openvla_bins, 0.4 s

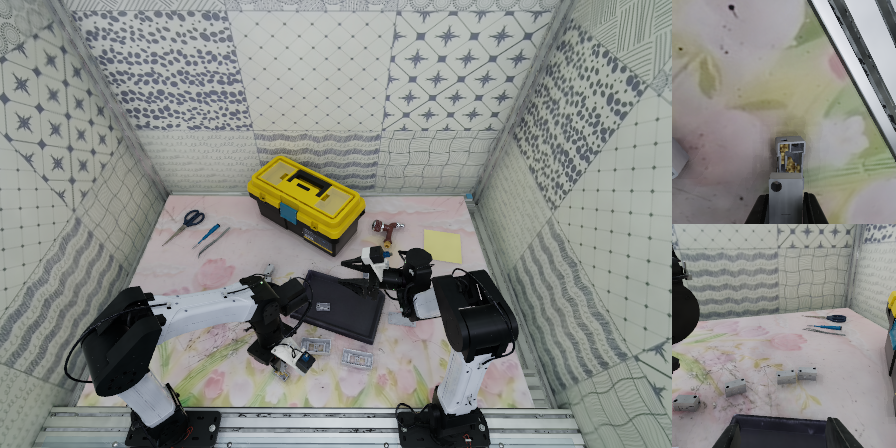R 23 125 839, -99 -11 11, 15 -75 64, 48. L -139 339 800, 11 83 54, -55 50 -66, 20. Camera 886, 0 -63 -77

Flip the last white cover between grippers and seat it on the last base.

128 128 128 128 128 128 139 130 132 130 127 128 127 22
